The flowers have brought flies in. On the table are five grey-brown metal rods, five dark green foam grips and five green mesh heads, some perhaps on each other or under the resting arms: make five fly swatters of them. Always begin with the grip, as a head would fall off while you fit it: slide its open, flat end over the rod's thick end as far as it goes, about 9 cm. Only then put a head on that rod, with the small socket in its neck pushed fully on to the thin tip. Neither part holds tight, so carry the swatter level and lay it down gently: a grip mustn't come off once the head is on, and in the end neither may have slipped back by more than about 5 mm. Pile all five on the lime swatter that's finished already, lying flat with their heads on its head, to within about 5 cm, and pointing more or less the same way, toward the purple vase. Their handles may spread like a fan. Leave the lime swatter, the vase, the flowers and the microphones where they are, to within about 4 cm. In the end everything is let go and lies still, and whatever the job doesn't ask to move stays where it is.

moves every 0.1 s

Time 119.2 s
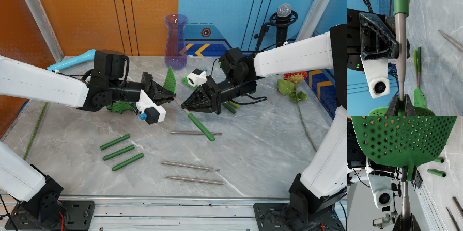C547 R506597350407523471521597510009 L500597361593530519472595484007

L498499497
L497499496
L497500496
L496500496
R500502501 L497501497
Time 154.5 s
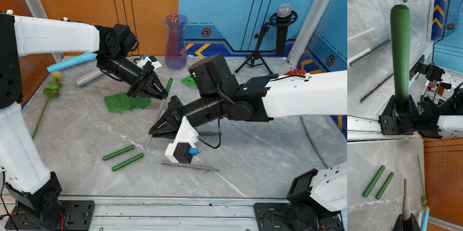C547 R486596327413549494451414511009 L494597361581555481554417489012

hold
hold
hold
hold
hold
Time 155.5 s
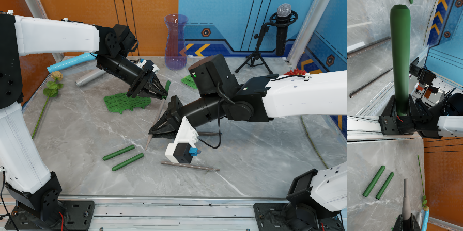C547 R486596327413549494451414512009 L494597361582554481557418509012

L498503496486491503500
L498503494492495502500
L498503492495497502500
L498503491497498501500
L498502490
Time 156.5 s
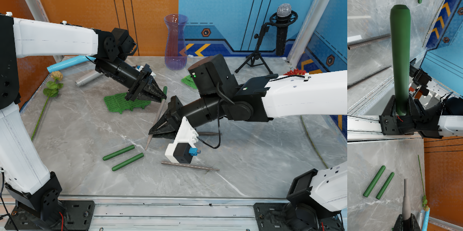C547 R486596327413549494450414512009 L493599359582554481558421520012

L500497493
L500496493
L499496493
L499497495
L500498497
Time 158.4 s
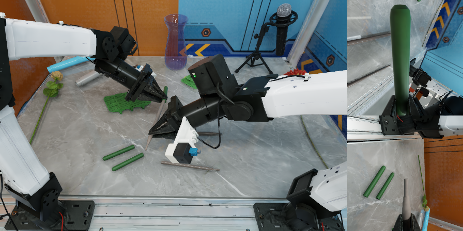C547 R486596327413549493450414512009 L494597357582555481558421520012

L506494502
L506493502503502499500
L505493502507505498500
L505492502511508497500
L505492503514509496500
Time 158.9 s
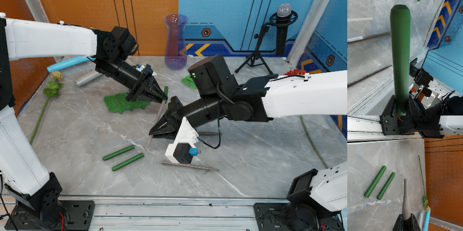C547 R486597327413550493450414512009 L494598357581556481559420516012

L504492502515510495500
L503493501515510495500
L501494500515510495500
L499496499514509495500
L499497499510507496500
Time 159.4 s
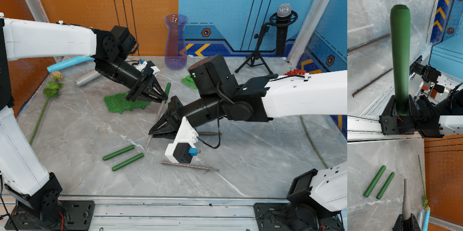C547 R486597327413549494450414512009 L494597357581556482557418499012

L499498499506505497500
L500498501504503498500
L500499501502502498500
L500498502
L500498502
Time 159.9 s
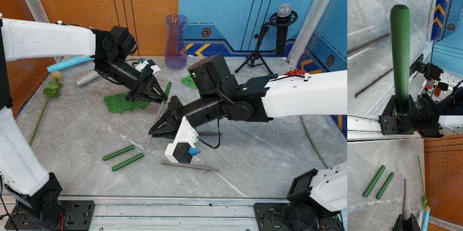C547 R486596327413549494451414512009 L494597356581556481555417493012

hold
L501499501
L501499501
L501499501
hold
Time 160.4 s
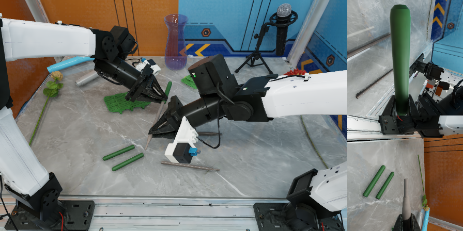C547 R486596327413549494451414512009 L494597356581555481555417492012

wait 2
L500500498497500500509
L498501496494501501500
L497501494495501501500
L497501491497501501500
L496501488500500501500
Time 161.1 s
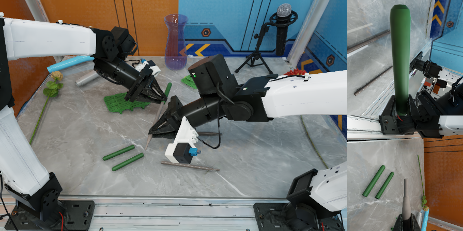C547 R486596327413549494451414511009 L493597355581554479554416494013

L496501485502500501500
L494501481
L494500480503499501500
R501500502 L494501478
R501501502 L494501475502500502500
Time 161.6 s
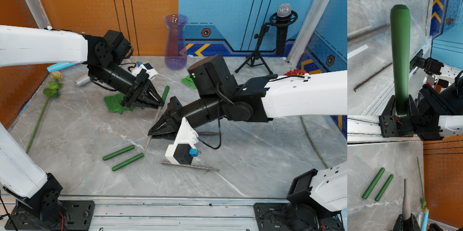C547 R486596326413548492451414511009 L491596349582554481553416491013

R502501503 L494501474
R502501503 L494502473
R502501502 L494502473
R502501502 L494502473
R502501501 L493502474499499502500
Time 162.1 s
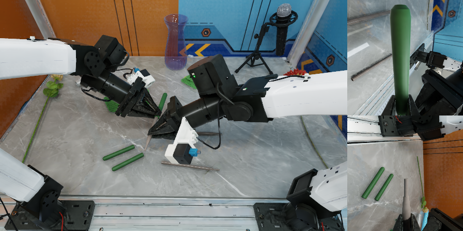C547 R486596326413548493451413511009 L489596340582554481553416489013

L493502474
L494502479
R501501501 L495502484
R502501501 L497502491500500501500
R502502501 L497503493501501501500
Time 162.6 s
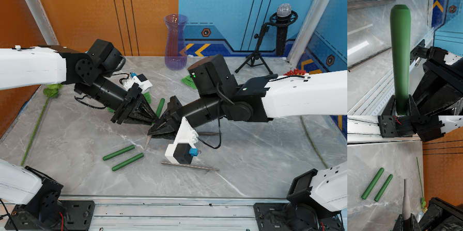C547 R486596326413548492451413511009 L488596335582554481553416488013

R501502501 L497503494
R501502501 L497503494
R501502501 L497502494
R501501501 L497502494
R501501501 L497502494
R501501501 L497502494
R501501501 L497502494
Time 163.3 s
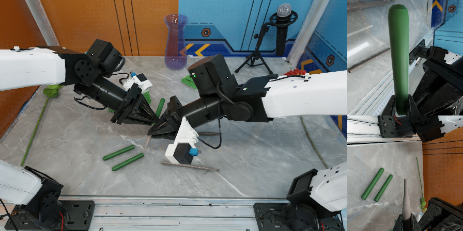C547 R486596326413548492451413511009 L488596335582554481552416486013

R501502501 L498503495
R501502502 L498503495
R501502502 L498503496
R501502503 L498503496
R501501503 L498503497
R501501503 L498503497
R501501503 L498503497
R501501503 L498503497
R501501503 L498503497
R501501503 L498503497
R501501503 L498502497
R501501503 L498502497
R501501503 L498502497
R501501504 L498502497
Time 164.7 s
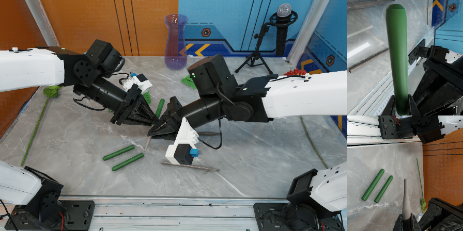C547 R486596325413548491451413511009 L488596334582554481552416485013

R501501503 L498502497498500501517
R501501503 L498502497498500501517
R499498502 L500501501499499501510
R495493498501497504492 L503498506
R493491494501495506492 L504498509503499498500
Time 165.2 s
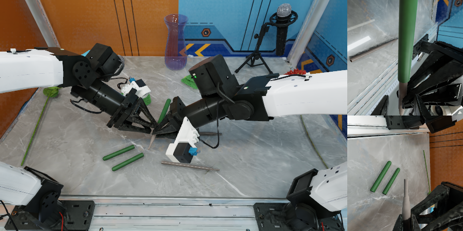C547 R488598328415553497447416514009 L486597331580556478555417489029

R493491492501495506492 L504498510503498498500
R493492492500495505492 L499494511503498498500
R494492493500495505492 L493492511502499499500
R495493495500496504492 L484487510
R497496496500497502492 L478482510
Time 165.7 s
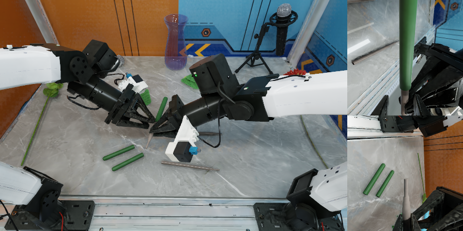C547 R486596328413549495451414512009 L485595333581555480554417488029

R499500497 L476482506
R500502499 L477484502
R502503502500500499492 L484495505506507503500
R503503504 L491503510513512505500
R504503509500501501492 L495511519522518508500
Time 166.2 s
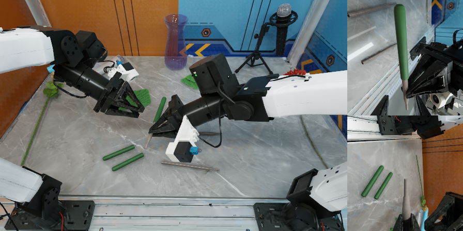C547 R486596327412548493452413512009 L479590337581556481553417481029

R505503512501501502492 L495516527529522511500
R507503517501502503492 L493520531532525513500
R508505517501501503492 L492522533534527514500
R508506515501501503492 L490523532533530515500
R508507514501500503492 L489524532532532515500
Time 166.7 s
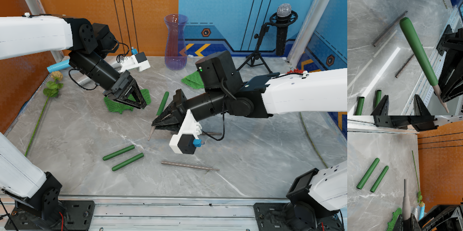C547 R488595333410543495457411512009 L478596350568571483547439436029

R508506514501500503492 L489524532531533516500
R508506515502500503492 L488525531529534516500
R508506515502501503492 L487525530528536516500
R508506514501501503492 L486525531526537517500
R508506515501501503492 L485526531524538517500
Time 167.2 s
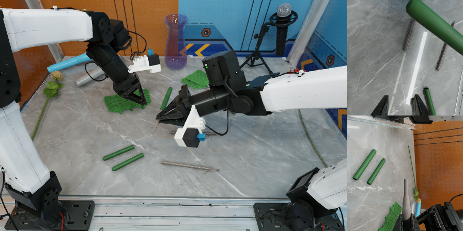C547 R490595338408539496461408511009 L477603362553584486524470408029

R508505515501500503492 L484526530523538518500
R508506515501500504492 L484526529521539518500
R508505515501500504492 L483525528519540518500
R508505514501500504492 L483525528517541518500
R508505514501501503492 L482526527515541519500
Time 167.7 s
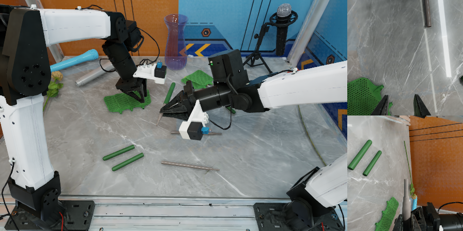C547 R492595344406533497466406510009 L475612374533594491481497402029

R508505514501501503492 L482526526513542520500
R508505514501501503492 L482525525512542520500
R508506514501501503492 L482524523509541519500
R508506513501500503492 L481522520507538519500
R507505511 L483518516505532517500
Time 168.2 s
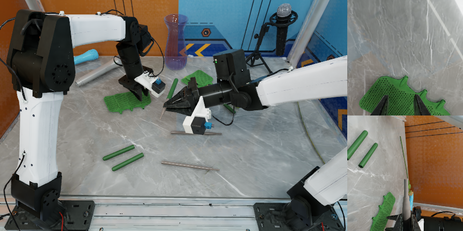C547 R494596349404528498472404509009 L472621386512599497434506425029

R506505509501500502492 L484515511503526515500
R504503506 L486511505501517512500
R503503504 L488507501499510509500
R503504503 L490506499498505508500
R503505503 L491505498498503507500
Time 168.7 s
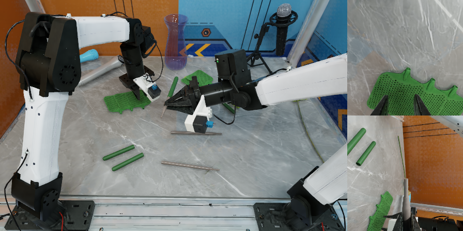C547 R495595350403526498474404507009 L470622389505600500422504437029

R503506503 L492506497497502506500
R503506503 L492507496497502506500
R503505502 L493506497497501505500
R502504501 L495503498498500503500
R501503500 L497500499
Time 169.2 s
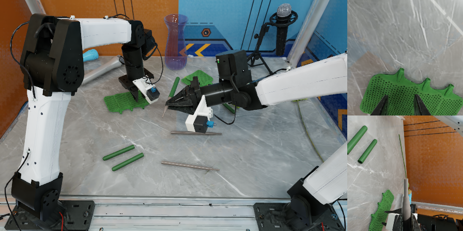C547 R495596351404526499474404507009 L468624388500600497421498439029

R500502499
hold
hold
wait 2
L505508497501501500495
L509517493501503500495
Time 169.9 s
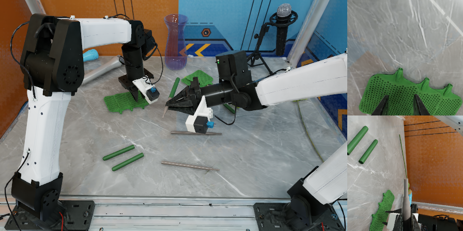C547 R495596351404526498474404508009 L468625388500600497421498439026

L509524492501502500495
L508525494
L506517501
L504513504503500499500
L504510505
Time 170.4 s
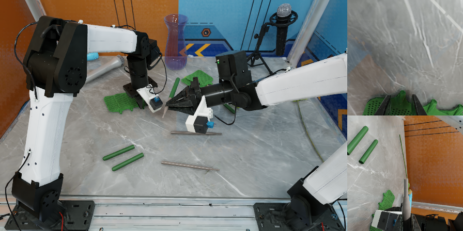C547 R495596351404527499473404508009 L471631386500600497419498442023

L504509504
L507509506
L510507508
L513504511
L513502509
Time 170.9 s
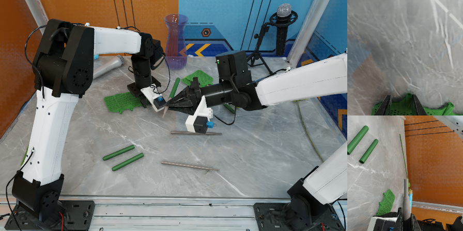C547 R496597351404527499473404508009 L474633389500600499418500442023

L510502506
L508504504498498501500
L504504500498498501500
L502505499498498501500
L500505497
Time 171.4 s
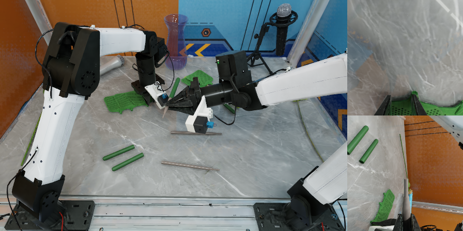C547 R496597351404527499473404508009 L477632391500600499419500442023

L500505497
L500505497
L501505498
L501505498
L500505498
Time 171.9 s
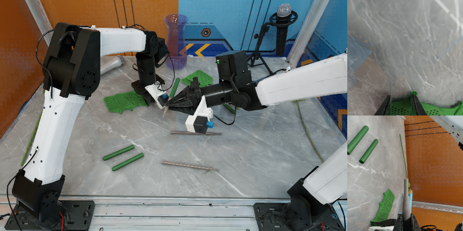C547 R496597351404527499473404508009 L477632391500600499419499441023

L500504498
L500504498
L500504498
L500504498
L500504498
L500504498
L500504498
L500499498
L500493498
L497493496499501500500
L493492495499502500500
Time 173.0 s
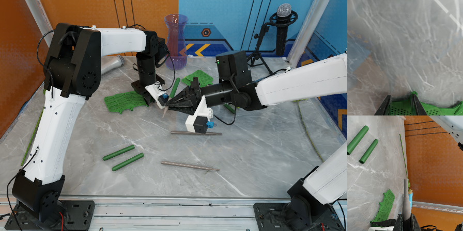C547 R496597351404527499473404508009 L477632391500600498419499441023

L491494494499503500500
L489495493499504500500
L491499492499504500500
L492502493499503500500
L492504493
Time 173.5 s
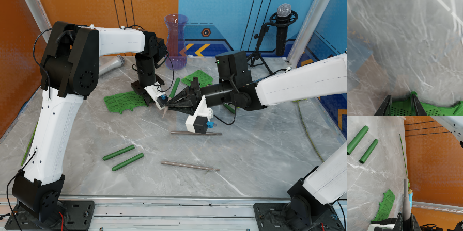C547 R496597351404527499473404508009 L477632391500600500418500443023

L492506493
L492506494497501501500
L492506494497501501500
L492506493497501501500
L492506494497501501500
L492506494497501501500
L492506494497501501500
L492506493497501501500
L492506493497501501500
L492506494497501501500
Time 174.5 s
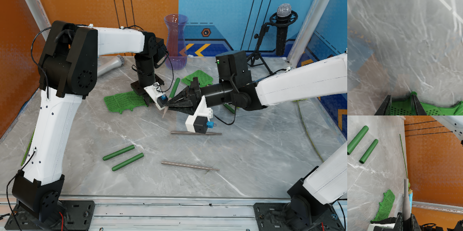C547 R496597351404527499473404508009 L477632391501600501418501443023

L492506494496501501500
L492506494496501501500
L492506494496501501500
L492506493496501501500
L497500497496500501500
L502494500496499501500
L502489500497499501500
L500483500
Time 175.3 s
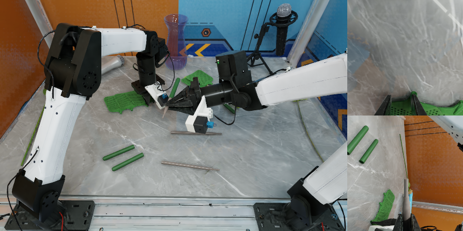C547 R496597351404527499473404508009 L477632391499600497418498442023

L497480499500500499500
L495478498501502499500
L494479499502502498500
L493479499503501498500
L495479500503501498500
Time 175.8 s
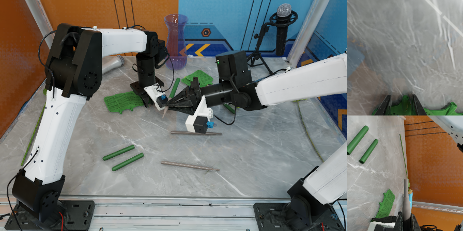C547 R496597351404527499473404508009 L475633388497600493418493443023

L496477502505501497500
L498474506506501496500
L498474506506501496500
L499472508507501496500
L499472508507501496500
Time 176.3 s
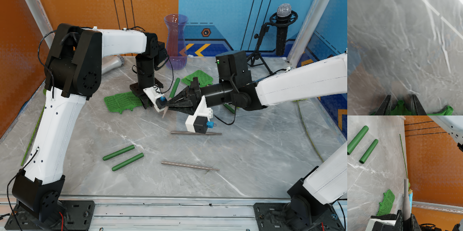C547 R496597351404527499473404508009 L475633387496600492418493443023

L499474507506501496500
L500479506505501497500
L500489503503501498500
L501498501
L502502500
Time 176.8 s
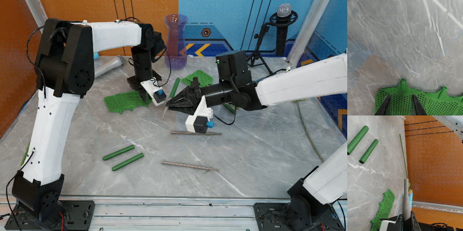C547 R496597351404527499473404508009 L474626389500600498417498444023

L501502500
L501502500
L501502500
L501502500
L501502500
L500502499
L500502499
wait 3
L499508500
L497515500
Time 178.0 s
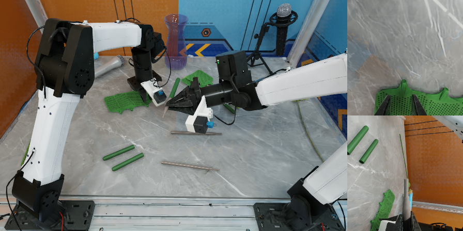C547 R496597351404527499473404508009 L475627389500600498417499444023

L497518501
L498518502
L499514505
L499513504
L499510504
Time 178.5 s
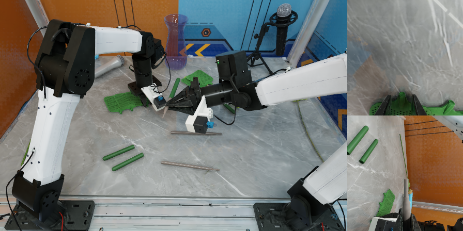C547 R496597351404527499473404508009 L474632389500600498417499444023

L498509503
L498508502
L497508501
L497508500
L497508500
L497507499
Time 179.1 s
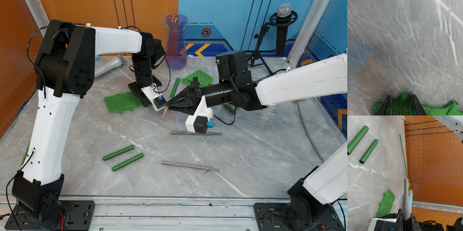C547 R496597351404527499473404508009 L474633390500600499417500444023

L498507499
L499504499
L500502499
hold
hold
L500500500500500500495
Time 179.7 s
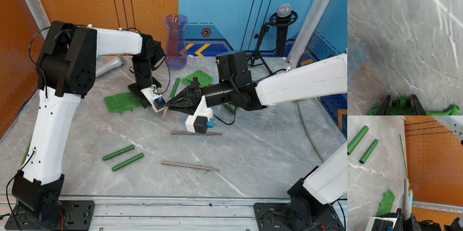C547 R496597351404527499473404508009 L474634389500600498417499444022

L500500500500500500495
L500500500500500500492
L500500500499500500492
L500500500499500500493
L499500500500500500495
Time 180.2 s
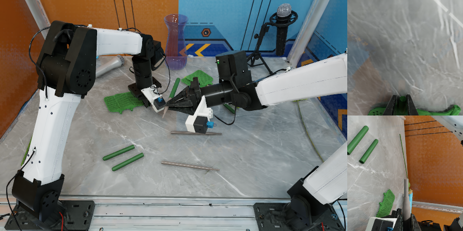C547 R496597351404527499473404508009 L474634389500600498417499444011

L499500500500500501495
L499500499499500501495
L499500500499500501495
L499500500500500501495
L499500499500500500506
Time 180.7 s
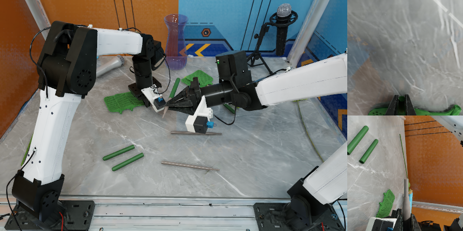C547 R496597351404527499473404508009 L474634389500600497417499444007

hold
hold
hold
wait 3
L499486500
L499472500500499500500
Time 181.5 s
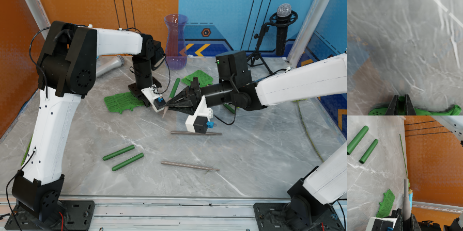C547 R496597351404527499473404508009 L474634389500600498417499444007

L499453494499488495500
L501436492501477489500
L503434487501466483500
L505435484502460479500
L506445479498458478500
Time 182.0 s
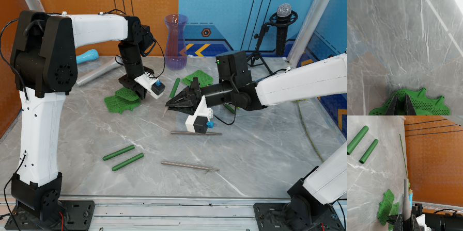C547 R496597351404527499473404508009 L471618383512599496438504422007

L509455481497457476500
L512459483495457475500
L512458484495456474500
L514455484494457473500
L514454483493458472500
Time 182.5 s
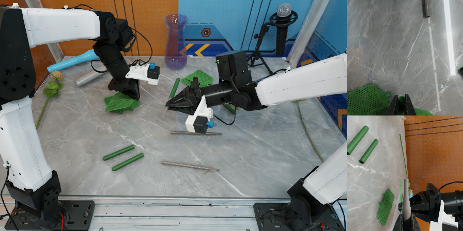C547 R496597351404527499473404508009 L470609372535593497487501401007

L513455482491459471500
L513456481489460471500
L512458479487462470500
L512459478486464469500
L511461476484466469500
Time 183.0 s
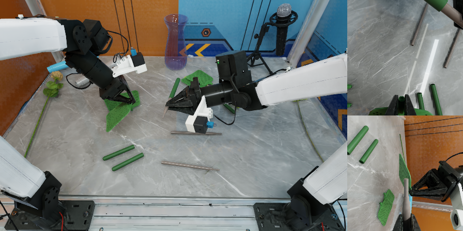C547 R496597351404527499473404508009 L469602360557582502530481406007

L511461475482468468500
L511463473480470468500
L510465472479472467500
L510468470477475467500
L509470469475478466500
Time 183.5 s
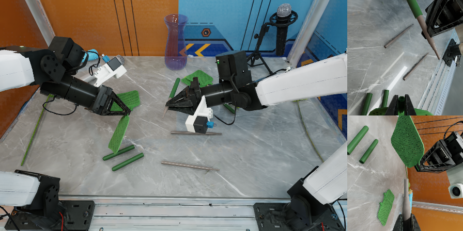C547 R496597351404527499473404508009 L469597343580560508552439441007

L508473467473481466500
L507475466472484467500
L512483467470488469500
L516490469469491470500
L535496486477495478500
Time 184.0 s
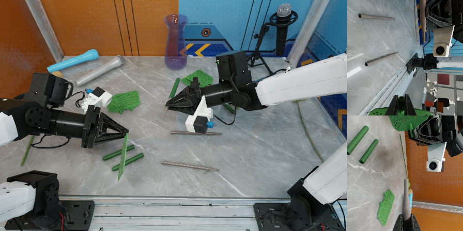C547 R496597351404527499473404508009 L471600326593536508537408487007

L553496503487498485500
L559481516498498487500
L554471525504491486500
L538463534510489486500
L524458538513489486500
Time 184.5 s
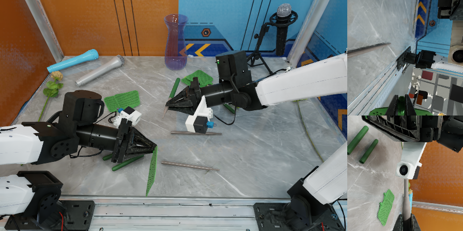C547 R496597351404527499473404508009 L488607323595532499532405504007

L515461540513491488500
L512463536512495490500
L511463528513497490500
L509463521513498491500
L508466513513500491500
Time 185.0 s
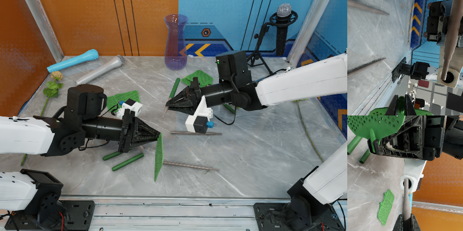C547 R496597351404527499473404508009 L490605331596529505529404505007

L508468511512500492500
L507468511511500493500
L507470511510500493500
L506473509510500494500
L504480505507500495500
